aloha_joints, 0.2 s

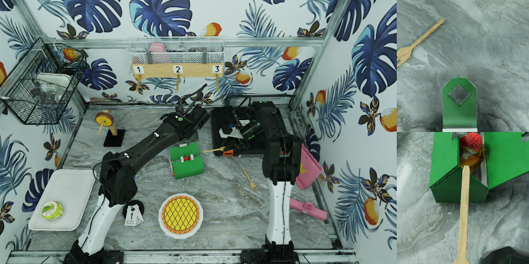R joints 1 135 120 -88 -46 -110, 418 -175 116, -18 74 -65, 97 25 2, 20. L joints -36 135 132 -66 -29 -50, 448 6 152, 56 15 -82, 25 -97 -1, 50. Camera -127 -58 898, 63 0 -78, -1 -100 0
[-0.633, 2.350, 2.300, -1.146, -0.505, -0.874, 0.53, 0.026, 2.363, 2.102, -1.536, -0.807, -1.917, 0.22]

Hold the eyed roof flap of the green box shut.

[-0.620, 2.361, 2.283, -1.084, -0.490, -0.853, 0.54, 0.024, 2.358, 2.097, -1.537, -0.801, -1.918, 0.10]
